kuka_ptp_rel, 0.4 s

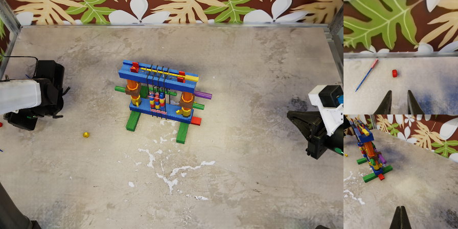R joints -23 54 32 -21 -56 -38, 277 -265 186, 69 60 -41, 66 -75 0, 0. L joints 0 112 61 -28 -59 -81, 350 454 62, 9 86 -51, 100 -7 6, 22. Camera -6 -5 720, 48 1 -88, 1 -100 -1

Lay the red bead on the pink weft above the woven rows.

L: PTP_REL {A1 1.63, A2 1.96, A3 1.65, A4 -0.66, A5 0.11, A6 -0.44}
L: GRIP(22.1)
